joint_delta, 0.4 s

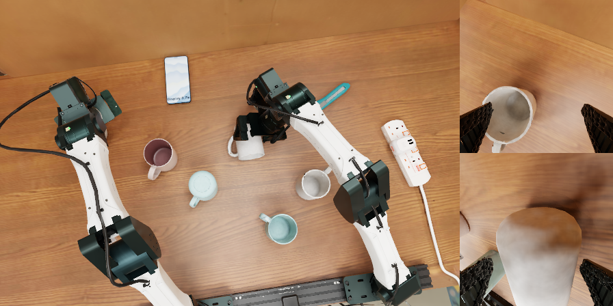R joints 24 150 136 -71 -27 24, 449 29 57, -10 45 -89, -1 -89 -45, 94. L joints 17 135 121 -42 -7 -4, 560 448 142, 50 29 -82, 42 -90 -6, 97. Camera 225 124 957, 20 -3 -98, -15 -99 0

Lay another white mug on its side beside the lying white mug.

R470502614352505497501 L527534585422581608500
